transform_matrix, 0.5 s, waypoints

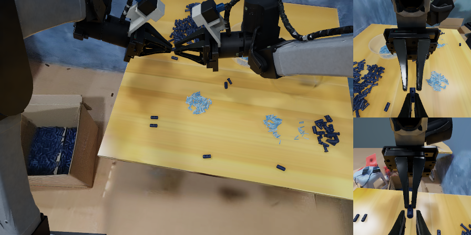R 436 72 111, 0 99 -15, 100 -1 -2, 17. L 436 102 113, -1 -92 -38, -100 0 2, 7. Camera 37 58 557, 44 3 -90, 4 -100 -1
right matrix: 0.022 1.000 0.005 0.436 0.149 -0.008 0.989 0.072 0.989 -0.021 -0.149 0.111; gripper: 0.017
left matrix: 0.018 -1.000 -0.013 0.436 -0.381 0.005 -0.925 0.102 0.925 0.022 -0.380 0.113; gripper: 0.007

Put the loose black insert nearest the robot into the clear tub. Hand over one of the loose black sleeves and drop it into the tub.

right matrix: 0.017 1.000 0.001 0.436 0.153 -0.004 0.988 0.071 0.988 -0.017 -0.153 0.110; gripper: 0.000
left matrix: 0.009 -1.000 -0.010 0.436 -0.381 0.006 -0.925 0.101 0.925 0.012 -0.381 0.113; gripper: 0.001
